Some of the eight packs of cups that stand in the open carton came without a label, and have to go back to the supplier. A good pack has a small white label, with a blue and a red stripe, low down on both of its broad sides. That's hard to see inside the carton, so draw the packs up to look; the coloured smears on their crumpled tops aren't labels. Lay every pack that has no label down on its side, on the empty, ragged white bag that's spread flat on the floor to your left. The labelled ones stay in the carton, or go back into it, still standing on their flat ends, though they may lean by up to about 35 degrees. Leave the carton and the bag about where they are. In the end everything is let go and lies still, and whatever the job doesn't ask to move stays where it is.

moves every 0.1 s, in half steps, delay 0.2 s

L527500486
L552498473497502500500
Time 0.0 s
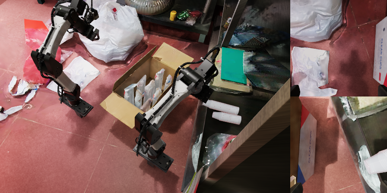C558 R561717393527588540581501441094 L429718488526588541581503442094

L571498462496500501500
L572498459496496501500
L568496461496490501500
L566490461497488500500
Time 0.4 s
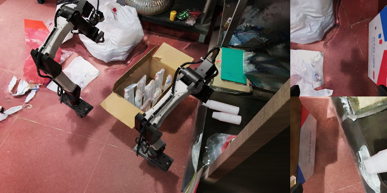C558 R561717393527588540581501441094 L438718483528588538578502438094

L561488462497488500500
L560490460498486501500
L559494458498486501500
L559496458498486501500
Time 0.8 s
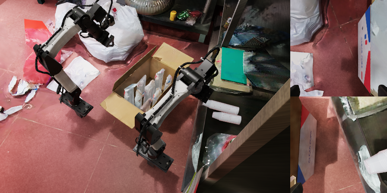C558 R561717393527588540581501441094 L453719475529589535577500436094

L554496459500486503500
L556494461500486503500
L556496458501488502500
L556498458501488502500
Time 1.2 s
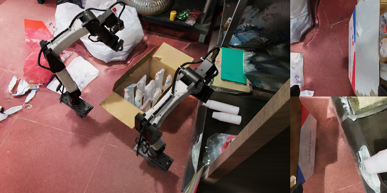C558 R561717393527588540581501441094 L465719467529590533577499436094

L553500457503486500500
L554498459503486500500
L553500457503486500500
L551500461506488501500
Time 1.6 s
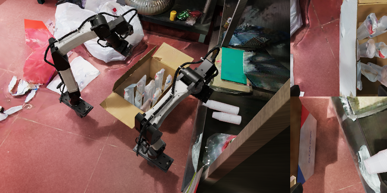C558 R561717393527588540581501441094 L476720460529590533577498436094

L531500475506488501500
L522500479506488501500
L517496486506490501500
L520496483506492501500
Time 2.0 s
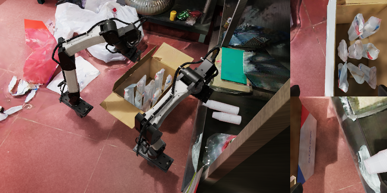C558 R561717393527588540581501441094 L485722453529590533578498437094

L517498486504492502500
L512500489505492504500
L506498491505494504500
L504498492505494504500
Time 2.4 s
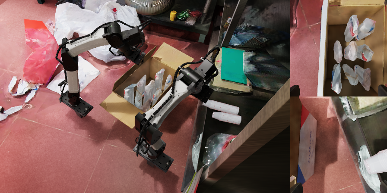C558 R561717393527588540581501441094 L491722449530589534579497439094

L503496493505494504500
L505496494507494503500
L503498493505496504500
L498498497506496505500
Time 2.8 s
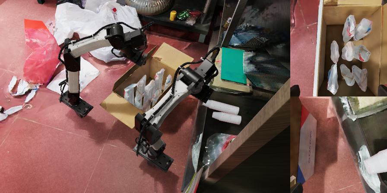C558 R561717393527588540581501441094 L493723447530589535580496439094

L496496501505496504500
L492496503506496505500
L492496503506496505500
L492496503505496504500
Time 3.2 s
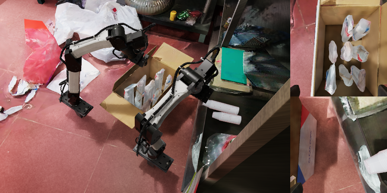C558 R561717393527588540581501441094 L494723446530589535580496440094

L492496503505496504500
L492498503505496504500
L494498502
L497500502
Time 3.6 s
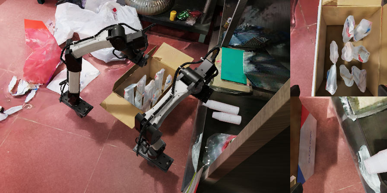C558 R561717393527588540581501441094 L493722447529588537580498440094

hold
hold
hold
hold
